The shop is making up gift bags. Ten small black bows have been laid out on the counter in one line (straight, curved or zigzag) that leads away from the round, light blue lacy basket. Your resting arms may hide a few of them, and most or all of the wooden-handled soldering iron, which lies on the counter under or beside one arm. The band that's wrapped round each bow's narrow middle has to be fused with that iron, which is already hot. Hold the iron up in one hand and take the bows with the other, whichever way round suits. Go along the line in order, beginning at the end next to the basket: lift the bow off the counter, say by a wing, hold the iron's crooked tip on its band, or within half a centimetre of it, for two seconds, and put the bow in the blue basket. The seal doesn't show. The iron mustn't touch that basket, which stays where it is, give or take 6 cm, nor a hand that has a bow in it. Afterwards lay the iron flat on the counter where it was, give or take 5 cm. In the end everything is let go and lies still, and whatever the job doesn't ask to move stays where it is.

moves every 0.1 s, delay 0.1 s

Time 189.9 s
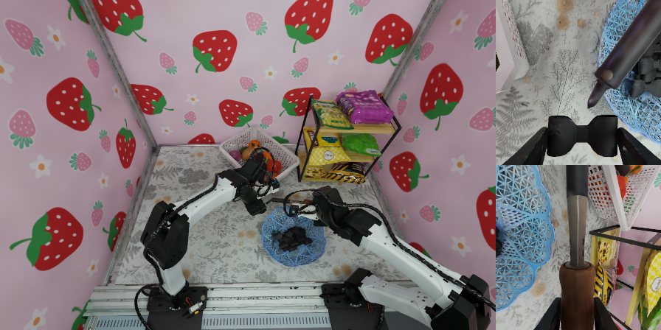C551 R561682348496571570504430571029 L512694355539591514537499407064

R497495503502501503490 L513503505500500499490
R497495503502501503490 L516503504
R498495503502501502490 L518502504498500499490
R498496502 L515500501
R499498501 L512499500
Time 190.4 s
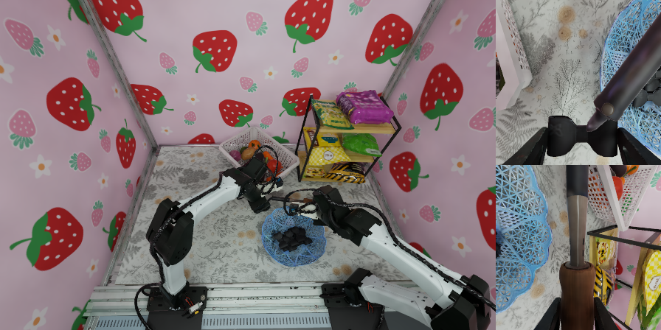C551 R561681348495570571506429570029 L516693357540590515536500407064

L509496499
L507493498499499499490
L505496497
L504500496
L504500496
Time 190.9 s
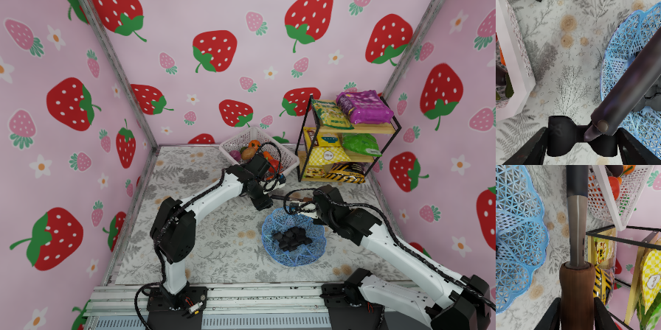C551 R561681349495569572507429570029 L518691359540590516536500407064

L504499497
L504499497
L503499499
L502499500
hold
